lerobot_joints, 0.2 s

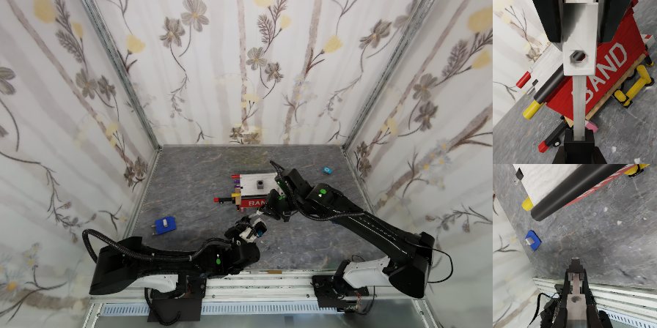R joints 48 78 74 -49 -15 79, 206 -11 228, 19 60 -78, -36 -70 -62, 15. L joints -80 70 29 4 -61 6, 195 55 160, 93 -24 -29, -37 -69 -62, 19. Camera -127 63 893, 64 -2 -77, -1 -100 1
{"right_j1.pos": 47.7, "right_j2.pos": 77.8, "right_j3.pos": 74.2, "right_j4.pos": -48.6, "right_j5.pos": -14.8, "right_j6.pos": 78.6, "right_grip.pos": 16, "left_j1.pos": -79.7, "left_j2.pos": 70.2, "left_j3.pos": 29.0, "left_j4.pos": 3.6, "left_j5.pos": -60.7, "left_j6.pos": 6.2, "left_grip.pos": 21}

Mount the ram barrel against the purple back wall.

{"right_j1.pos": 48.8, "right_j2.pos": 78.5, "right_j3.pos": 73.2, "right_j4.pos": -46.7, "right_j5.pos": -13.8, "right_j6.pos": 79.2, "right_grip.pos": 0, "left_j1.pos": -79.7, "left_j2.pos": 70.2, "left_j3.pos": 29.0, "left_j4.pos": 3.6, "left_j5.pos": -60.7, "left_j6.pos": 6.2, "left_grip.pos": 8}
